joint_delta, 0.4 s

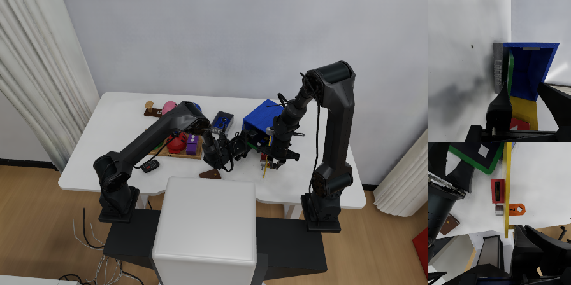R joints 27 108 -31 0 17 41, 201 -200 111, 1 1 -100, -21 -98 -1, 14. L joints -53 158 -75 -13 -63 -87, 357 -124 77, 71 -65 -26, 20 -16 97, 64. Camera -478 -11 983, 67 3 -74, 5 -100 0

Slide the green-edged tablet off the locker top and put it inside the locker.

R500500500500500500493 L505506502510502497532
